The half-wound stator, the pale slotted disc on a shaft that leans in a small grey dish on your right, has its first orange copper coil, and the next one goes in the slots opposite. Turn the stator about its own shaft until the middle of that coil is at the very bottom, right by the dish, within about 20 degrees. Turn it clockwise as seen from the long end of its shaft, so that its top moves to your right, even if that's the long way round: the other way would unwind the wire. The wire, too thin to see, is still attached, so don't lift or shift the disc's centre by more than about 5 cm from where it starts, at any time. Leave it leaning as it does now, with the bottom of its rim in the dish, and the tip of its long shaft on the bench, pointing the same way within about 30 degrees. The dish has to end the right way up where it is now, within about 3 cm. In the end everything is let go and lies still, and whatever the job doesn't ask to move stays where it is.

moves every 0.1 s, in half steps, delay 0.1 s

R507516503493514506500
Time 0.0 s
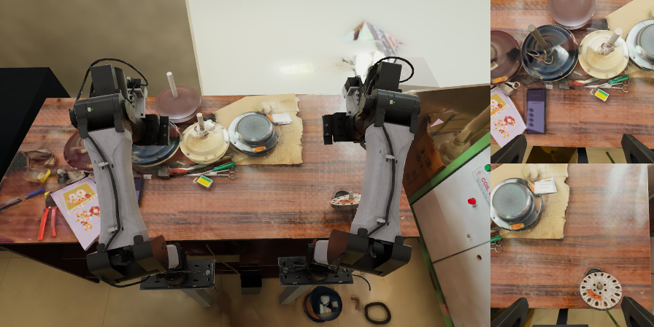C559 R559645362501588547600498500093 L436644360498587548600501502092

R513532506486528511500
R518548509481542513500
R521556508477550516500
R523556502478556514495
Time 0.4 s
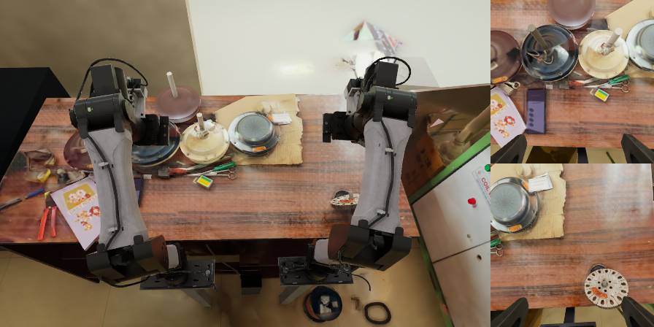C559 R560650363501591541599503490093 L436644360498587548600501502092

R526552501479558512495
R525552499480560510495
R527552499479560508500
R526554497480560506500
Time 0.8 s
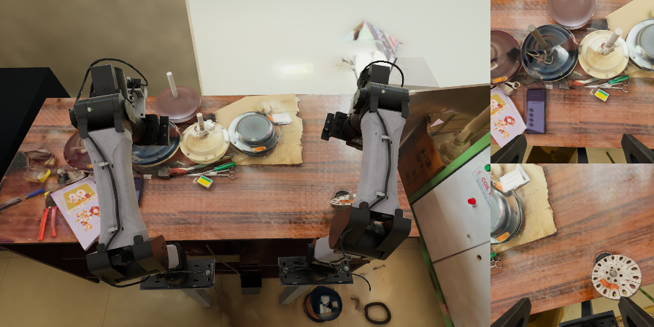C559 R562658364504595530593507465087 L436644360498587548600501502092

R527554495479560503500
R528554493479562501495
R528552493480562500495
R527552490481562498500
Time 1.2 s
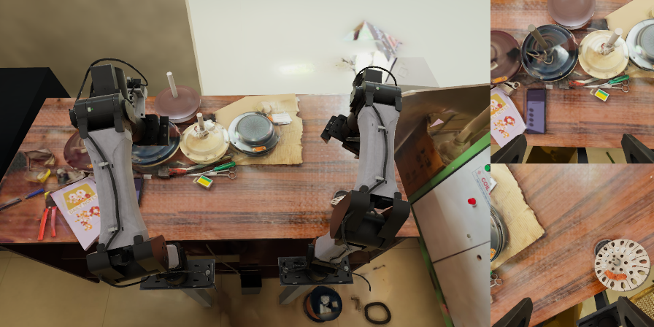C559 R565666364507598518580505441083 L436644360498587548600501502092

R527550489480562495500
R528550487481562493500
R527550484480562491500
R526552482481562489494
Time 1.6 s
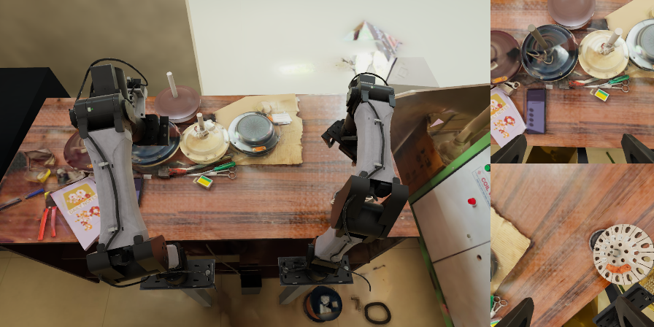C559 R568673363510599505561498421082 L436644360498587548600501502092

R527550480479562488494
R528550478480560486495
R526548477479560483500
R527548471479560479500
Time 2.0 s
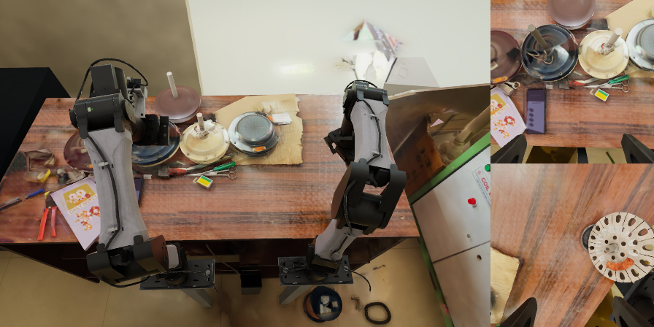C559 R570681362513599494538489408075 L436644360498587548600501502092

R528546469479560479500
R527544466478560476495
R527542466479560475495
R527542462478558472495
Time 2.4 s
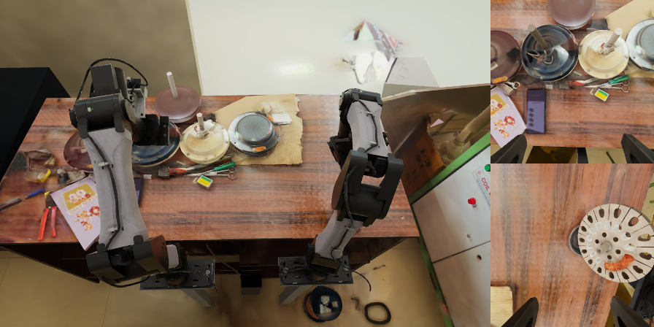C559 R573688360517597482511480403071 L436644360498587548600501502092

R526542459479558470500
R522528464483542474500
R521522466483538474500
R521518466483536474500
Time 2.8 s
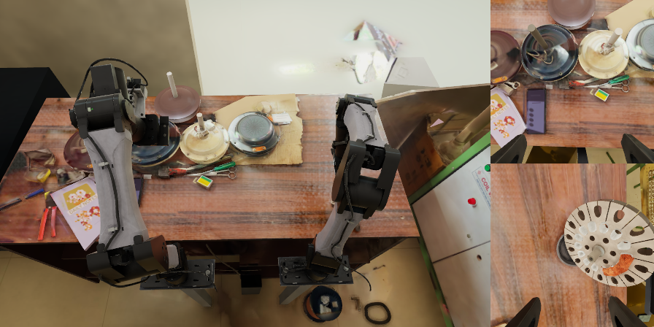C559 R575695357520594471486474405068 L436644360498587548600501502092

R519520465482534476500
R516516466483526481500
R515512467484522482495
R515510467484520482495
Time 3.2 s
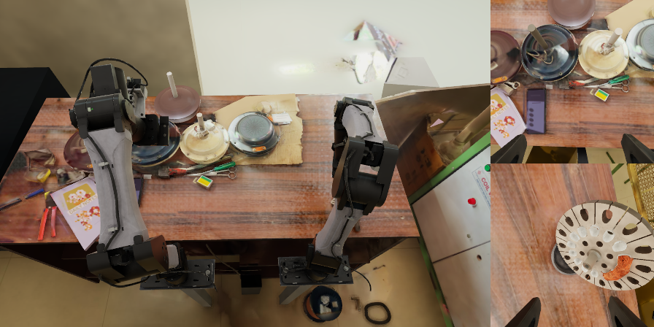C559 R576697355522591466470473408067 L436644360498587548600501502092

R514512465482520483500
R515514463480522482500
R515512463480522482500
R512508466483516485478
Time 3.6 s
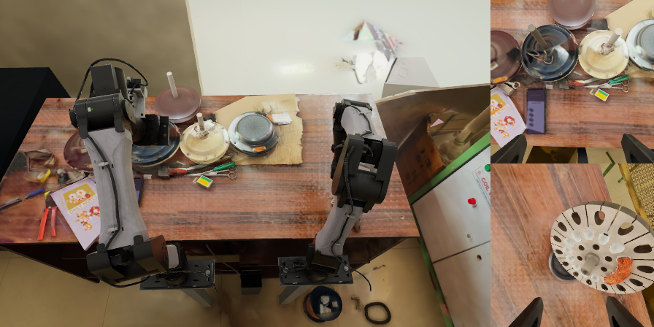C559 R577700354524589462460473412063 L436644360498587548600501502092

R511500468484510488478
R509496471485506490488
R509496471486504491500
R509496471486502493500
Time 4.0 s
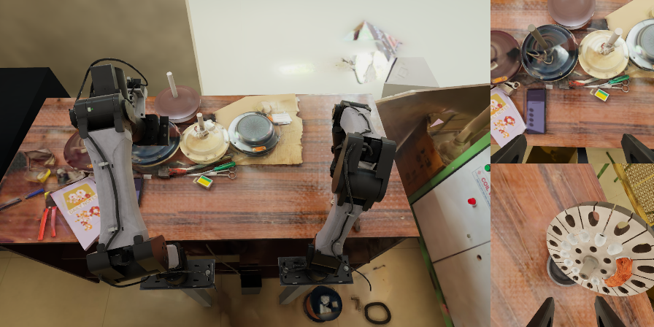C559 R577701353525588460455473415041 L436644360498587548600501502092

R508496473486502493500
R508494473486502493500
R508494473486500493500
R508494473485500495500
R508494473485500495500
R508494473485500495500
R508494473485500495500
R508494473485500495500
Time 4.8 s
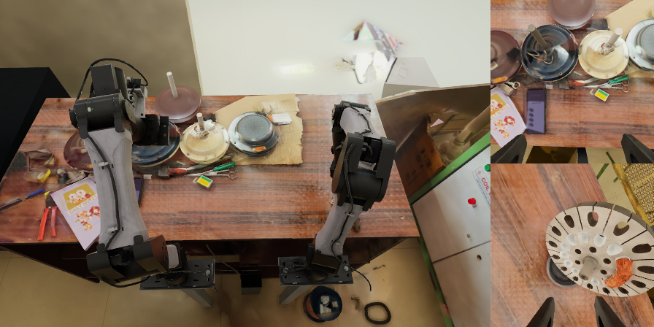C559 R577701353525588460455474415041 L436644360498587548600501502092

R507496475485500495500
R503496475486502498500
R502496477487502498500
R500494478489502499500
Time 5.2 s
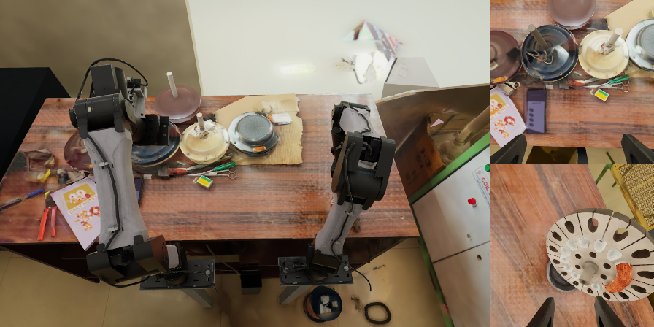C559 R579701353527586458454473415041 L436644360498587548600501502092

R499494479491502500500
R499494479490502502500
R498494481490502502500
R498494481490500502500
R498494481490500502500
R497494483490500502500
R497494483490500502500
R497494483490500502500
R497494483491500500500
R497494483491500500500
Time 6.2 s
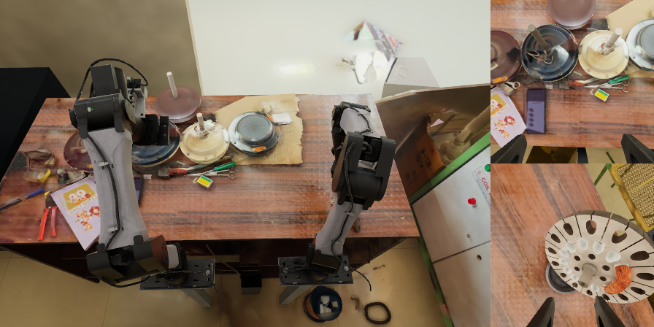C559 R579701352528586457454473416041 L436644360498587548600501502092

R496494485493500501500
R498494486493500501500
R497496488495500502500
R497496488495500502500
R497496488
R497496488
R497496488
R497496488
R498496490
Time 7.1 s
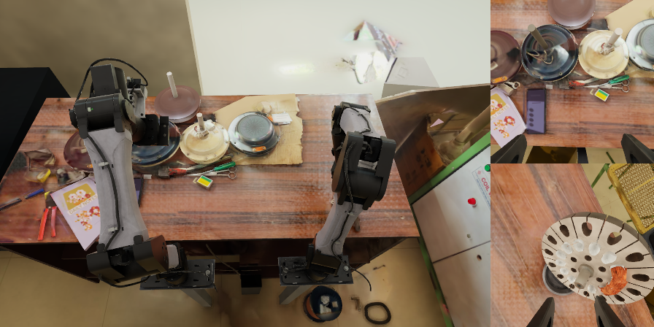C559 R579701351527585456454471416041 L436644360498587548600501502092

R499496493
R498496495
R498496495
R500496496
R500496496
R499496497
R499496497
R499496497
R499496497
R499496497
R499496497
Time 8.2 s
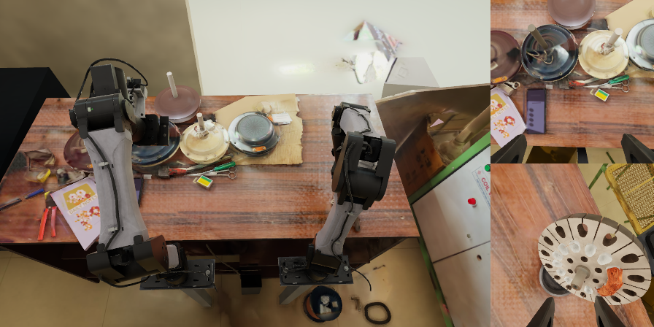C559 R579701350527585454454470416041 L436644360498587548600501502092

hold
hold
hold
R503506495489496499500
R507514490483492499500
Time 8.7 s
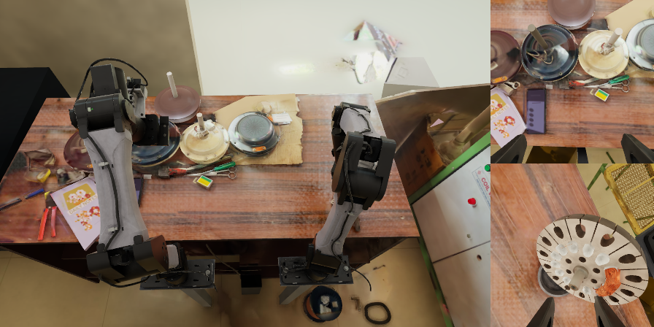C559 R579700350527584454454469417041 L436644360498587548600501502092

R510520487477488498500
R509516491482488500500
R507512490486490498488
R507510490486494496488
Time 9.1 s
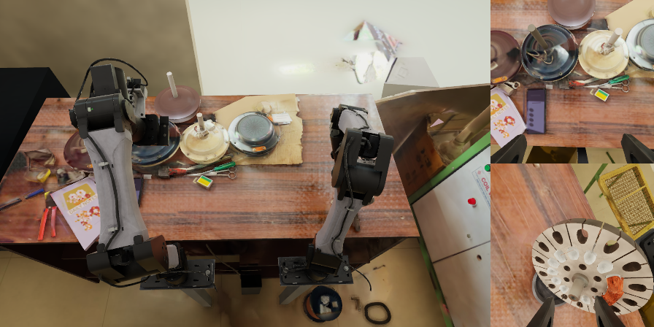C559 R580703348529580448456463418038 L436644360498587548600501502092

R507514486485494495494
R507518486483496494500
R507518486483496494500
R504512491487498494500
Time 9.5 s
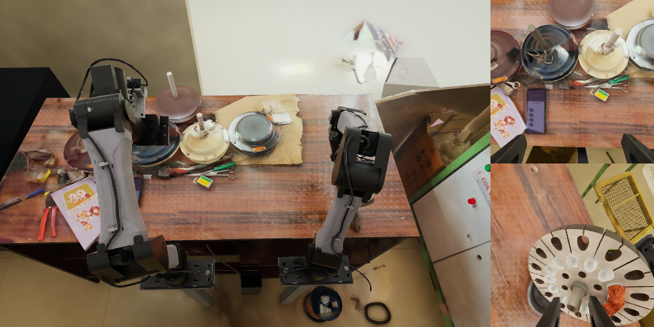C559 R581704347531577444457459420030 L436644360498587548600501502092

R503508493491498496500
R501502494495498497500
R498502495
R498502495
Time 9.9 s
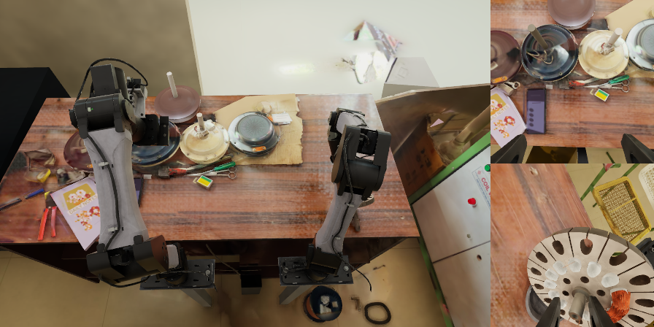C559 R581705346533575442457457420030 L436644360498587548600501502092

R498502495
R498502495
R498502495
R498502495
R497502496
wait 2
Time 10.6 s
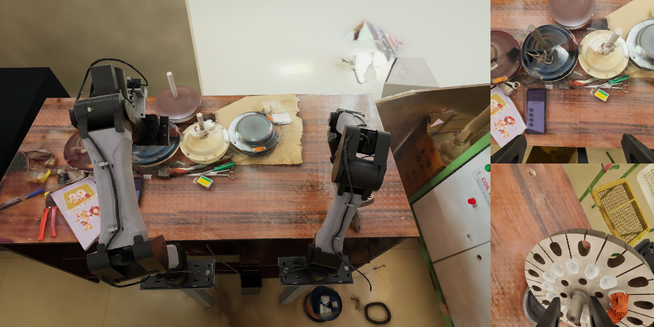C559 R582705346533574441457457421030 L436644360498587548600501502092

hold
R501502498498502499471
R500502500498500499471
R501502503501500498484
R500502504503500499484
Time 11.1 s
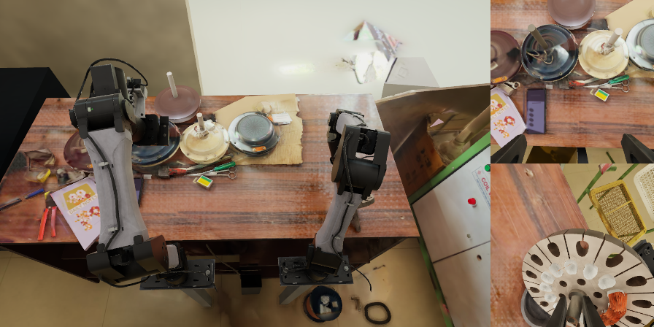C559 R581705345533573440457455422017 L436644360498587548600501502092

R500502504503500499484
R500480504511500501490
R499458506518500504490
R497442501517494510490
R496426498518486517490
R496428489517480521490
R500436487514474522486
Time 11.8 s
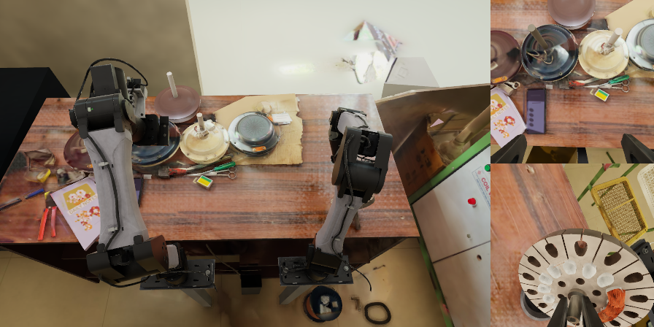C559 R581703345530576443461456419015 L436644360498587548600501502092

R500450480508472521487
R502460486506476516488
R502466487504474515489
R502470486503470517489
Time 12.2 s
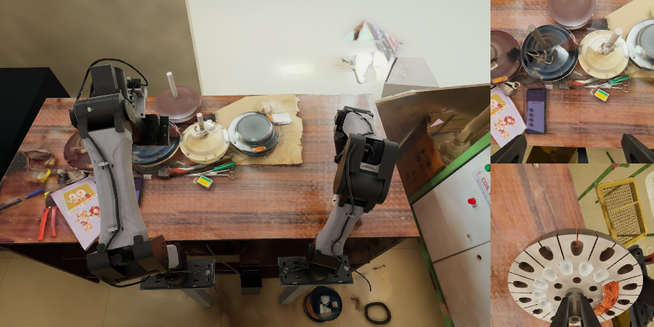C559 R580699343528580447473453416013 L436644360498587548600501502092

R501472483502470519490
R502472486489438537490
R502472492478406556490
R502474496468380571490
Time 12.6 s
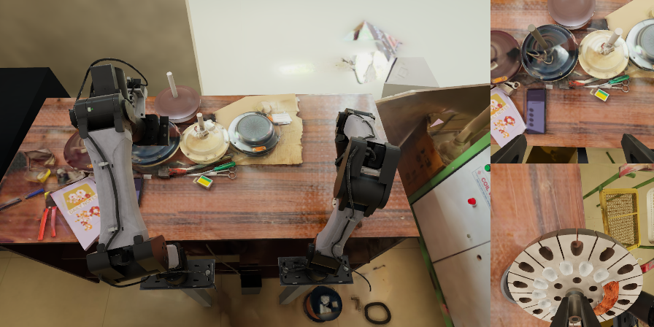C559 R580699341528581448495447415013 L436644360498587548600501502092

R501474498463366578490
R501476498462360581490
R500476500460358585490
R499476502475396563490
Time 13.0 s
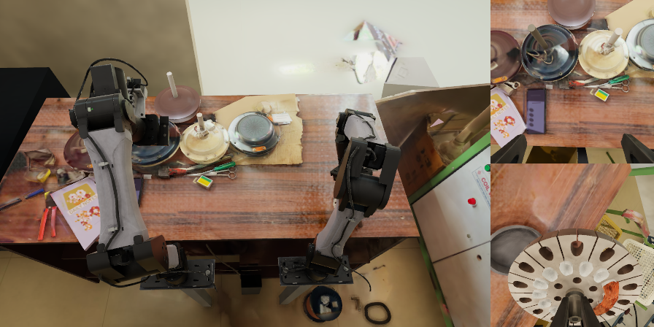C559 R580699340529580448560442445013 L436644360498587548600501502092

R498478504489434541490
R496478505500466522490
R496478505507482514490
R496478505509490509490
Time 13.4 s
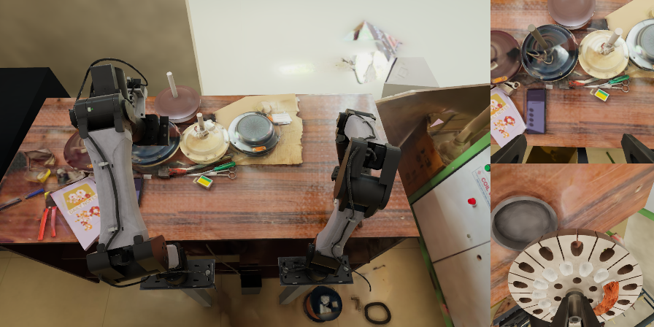C559 R580698340529580448584452475013 L436644360498587548600501502092

R496478505510492507490
R496478505511494505490
R496478505511496505490
R496478505511496505490
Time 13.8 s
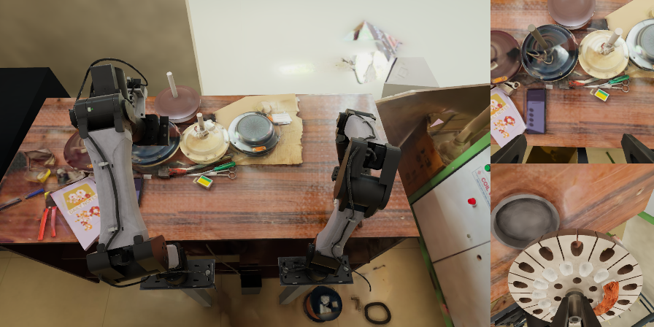C559 R580698340529580448586453477013 L436644360498587548600501502092

R496478505511496505490
R496478505511496505490
R496478505512498503490
R496478505512498503490
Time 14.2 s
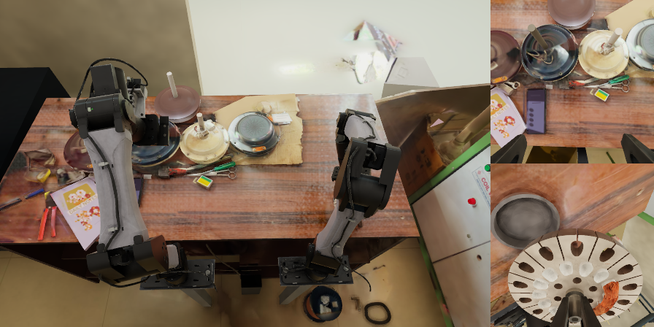C559 R580698340529580448586454478013 L436644360498587548600501502092

R500490524513498502507
R504500544513500500500
R507512556512498497500
R512524568510500494500
R511532565511500490500
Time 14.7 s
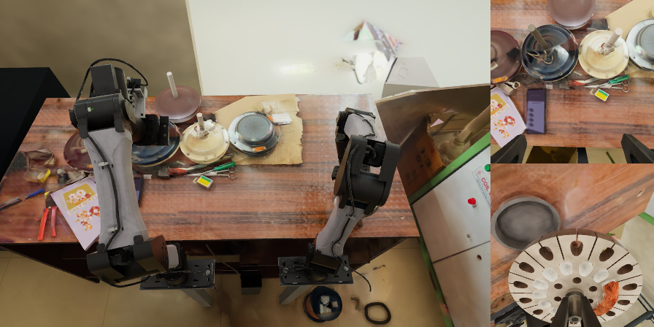C559 R581699341530579446586453479013 L436644360498587548600501502092

R510534558510502489500
R507532545511502490500
R507528541513504491500
R505520536516504494500
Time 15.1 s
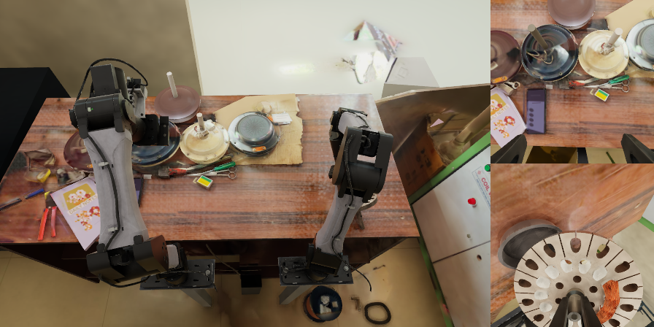C559 R582704345534574442584449484014 L436644360498587548600501502092

R503514535518506495500
R500506529517504497518
R499504526516504499518
R492494527521506503526
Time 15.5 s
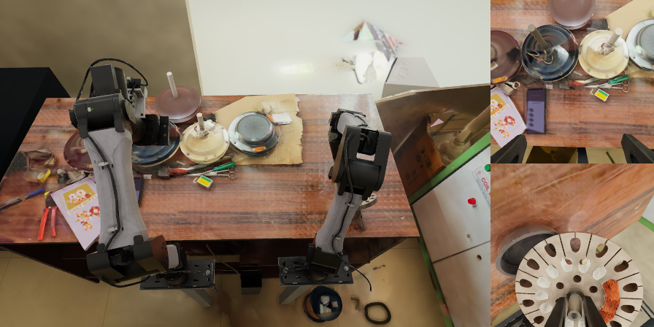C559 R582705345535573441583447484025 L436644360498587548600501502092

R486486529528506507515
R481472540538506513519
R476458551549504519512
R476454555551502522508
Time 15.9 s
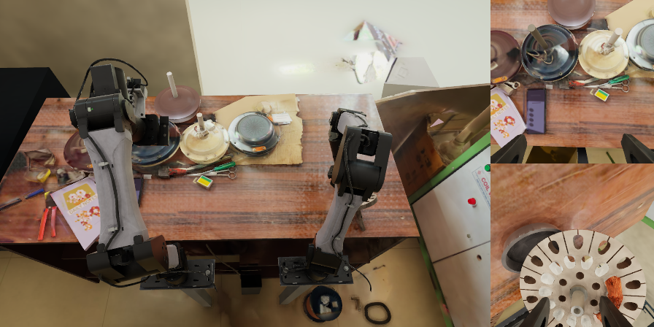C559 R581704345532576443584450481053 L436644360498587548600501502092

R477456558549498523500
R483472550552538498500
R489482541554580475500
R495488539560618453500
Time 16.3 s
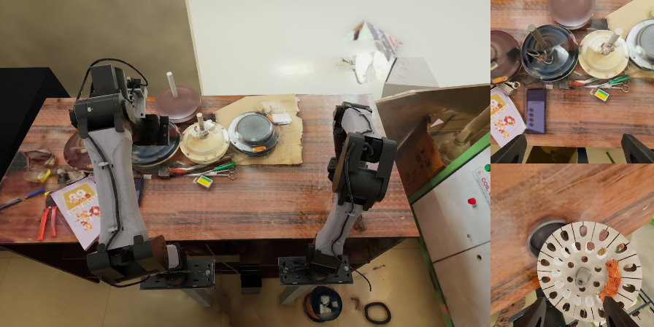C559 R578699348526584452584456468058 L436644360498587548600501502092

R497486539563638441500
R499486539564648435500
R502486538566652431500
R504492533551616444495
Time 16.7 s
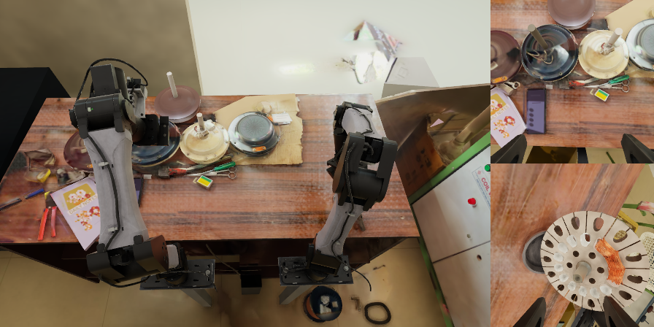C559 R577700348524585452535447423058 L436644360498587548600501502092

R507496528537578460495
R509500522524546472494
R509500522519528483500
R511504519514518484494
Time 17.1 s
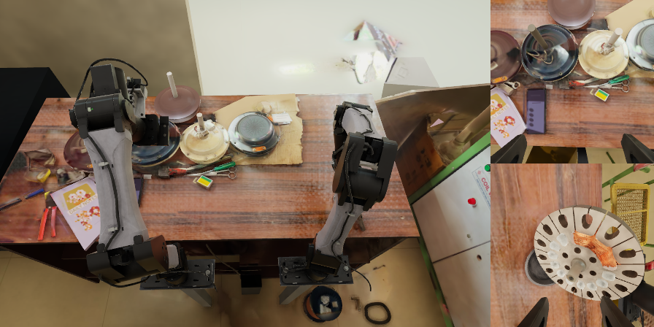C559 R577699348524585452493452412052 L436644360498587548600501502092

R511508514509514486494
R513512510504512486494
R512514508502510487495
R509510509502506490500
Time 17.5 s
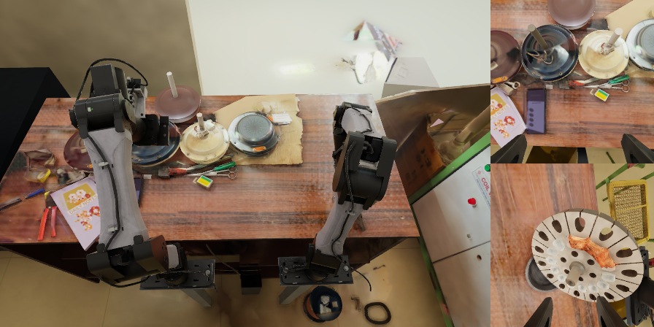C559 R578700348525583450484453413044 L436644360498587548600501502092

R506506510505504494500
R506504512507502494500
R504504511506502496500
R504504511506500496500
